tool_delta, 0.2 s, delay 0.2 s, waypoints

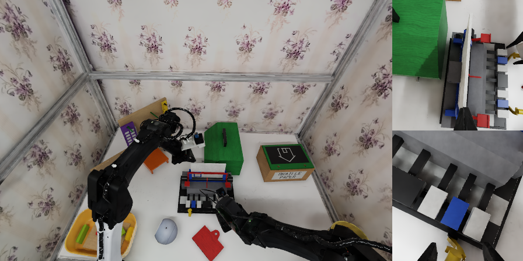R 120 807 302, -14 82 56, 90 -12 41, 44. L -18 646 456, 65 76 -2, 7 -8 -99, 0. Camera 851, 0 72 70, 100 1 0

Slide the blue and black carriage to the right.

R545499492497522519501 L397506483524491474500
